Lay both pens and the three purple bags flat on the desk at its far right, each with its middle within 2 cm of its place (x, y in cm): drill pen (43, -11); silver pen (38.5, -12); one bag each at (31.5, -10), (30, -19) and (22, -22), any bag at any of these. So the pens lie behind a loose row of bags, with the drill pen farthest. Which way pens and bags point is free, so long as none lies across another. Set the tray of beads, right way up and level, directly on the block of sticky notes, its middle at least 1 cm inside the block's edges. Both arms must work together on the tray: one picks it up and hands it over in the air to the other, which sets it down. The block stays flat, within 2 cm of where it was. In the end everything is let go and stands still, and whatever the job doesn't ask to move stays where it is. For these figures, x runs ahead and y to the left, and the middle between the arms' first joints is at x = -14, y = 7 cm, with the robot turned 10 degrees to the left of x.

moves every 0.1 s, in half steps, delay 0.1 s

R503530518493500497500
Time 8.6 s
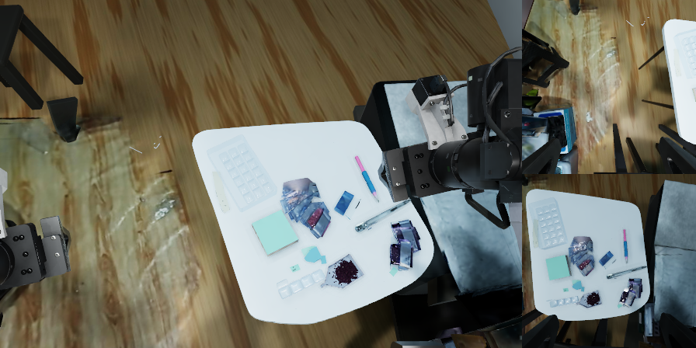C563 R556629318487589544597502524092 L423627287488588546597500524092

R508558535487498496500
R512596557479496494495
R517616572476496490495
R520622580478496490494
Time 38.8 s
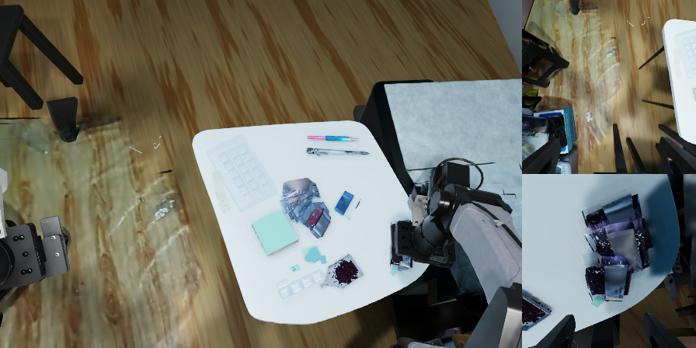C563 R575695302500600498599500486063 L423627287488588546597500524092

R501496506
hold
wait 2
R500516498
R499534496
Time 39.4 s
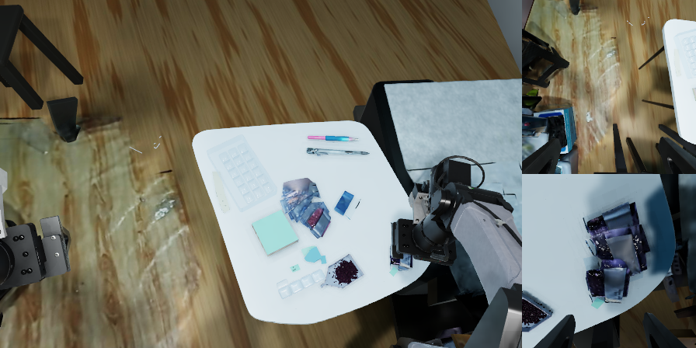C563 R576694303500600500599500486063 L423627287488588546597500524092

R497546494
R495558485
R493558481492500503500
R495558481491500504500
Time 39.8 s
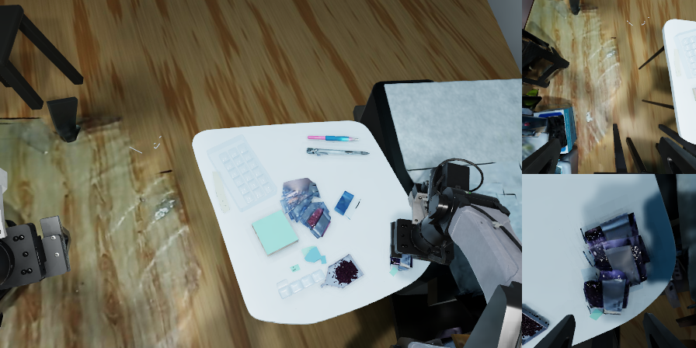C563 R576698304501600503599500486063 L423627287488588546597500524092

R495550483491500504500
R493546481491500504500
R493540483491500504500
R493536483491498504500
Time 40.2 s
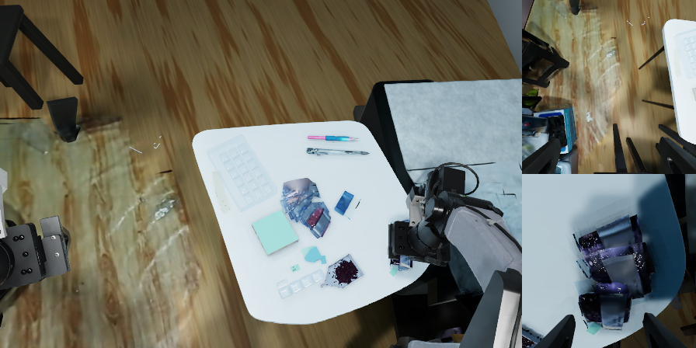C563 R576701305501600504599500485063 L423627287488588546597500524092

R493532481489498504495
R492528477489498504495
R492526475489498504494
R492526475489500504494
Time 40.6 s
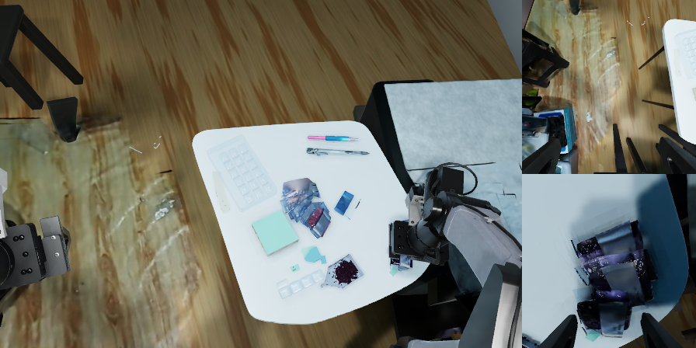C563 R577703306501600504599500485058 L423627287488588546597500524092

R492526475489500504494
R492522477491500504494
R493514483494500503494
R495506493498500502494
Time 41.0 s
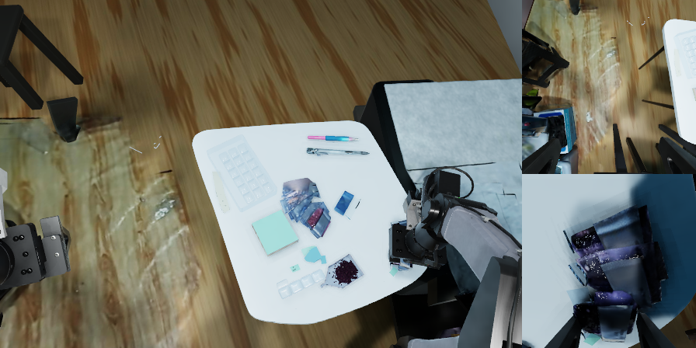C563 R576705303500600500599500485050 L423627287488588546597500524092

R498502498498500502494
R498502498498500500494
R498502498498500500494
R496502499498500502494
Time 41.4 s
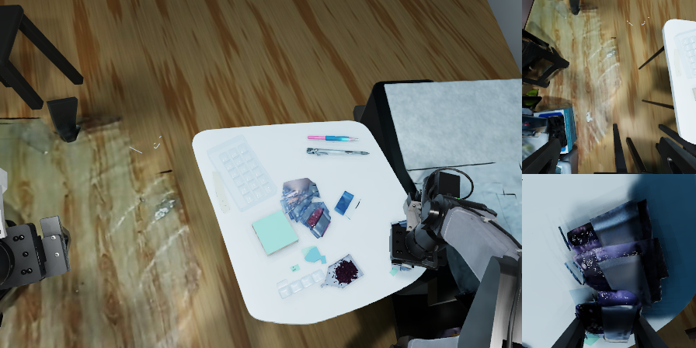C563 R576705303501600500599499485044 L423627287488588546597500524092

R495502497498500502495
R496502499498498502495
R496490499498500502507
R496478499
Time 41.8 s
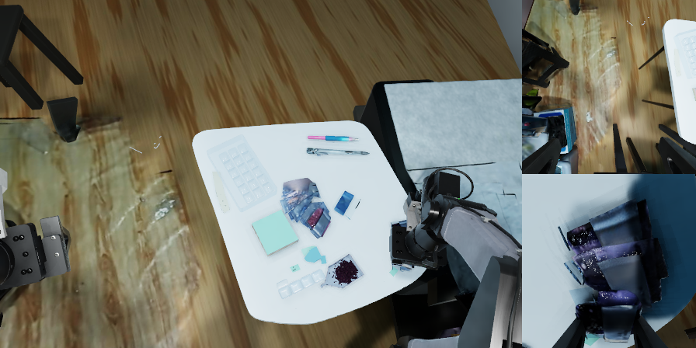C563 R576705303501600500599499485043 L423627287488588546597500524092

R496450499
R496422499
R498426502
R500440502
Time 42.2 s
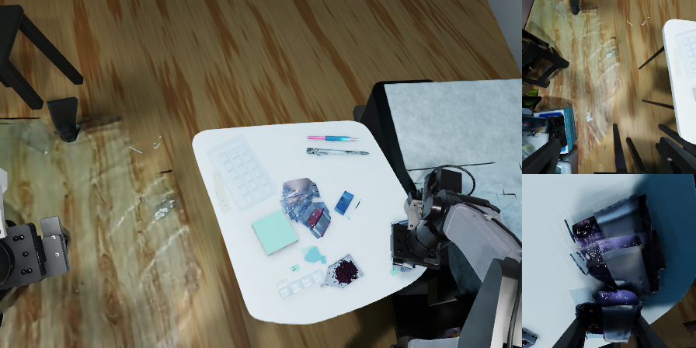C563 R576702303500600498599500485043 L423627287488588546597501524092

R499464494
R499472492
R500472498
R500474502
